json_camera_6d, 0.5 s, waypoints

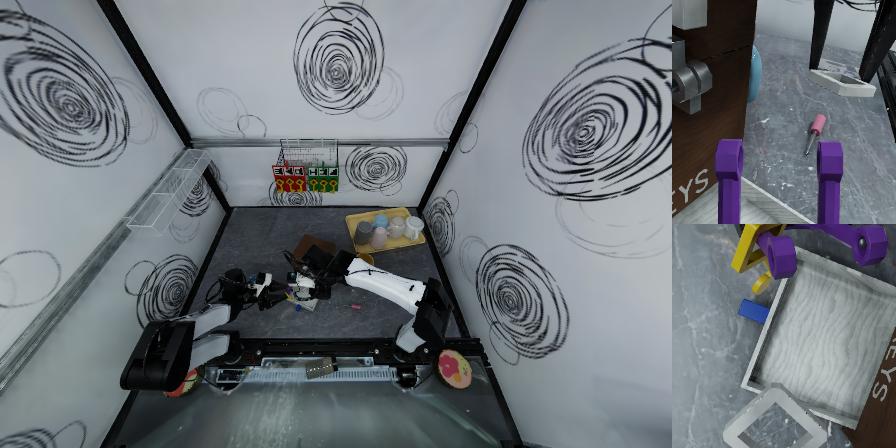R -82 241 741, -42 55 72, 2 -79 62, 27. L -196 258 777, 98 -4 19, 17 65 -74, 40. Camera 892, 1 -64 -77
{"right": {"position": [-0.082, 0.241, 0.741], "rotation": [-0.908, -0.274, -0.317, 0.023, -0.787, 0.617], "gripper": 0.027}, "left": {"position": [-0.196, 0.258, 0.777], "rotation": [0.096, -0.759, -0.644, 0.170, 0.650, -0.741], "gripper": 0.040}}

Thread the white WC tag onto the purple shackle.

{"right": {"position": [-0.029, 0.216, 0.720], "rotation": [-0.793, -0.098, -0.602, -0.262, -0.836, 0.481], "gripper": 0.016}, "left": {"position": [-0.118, 0.269, 0.754], "rotation": [0.165, -0.706, -0.689, -0.008, 0.698, -0.716], "gripper": 0.028}}
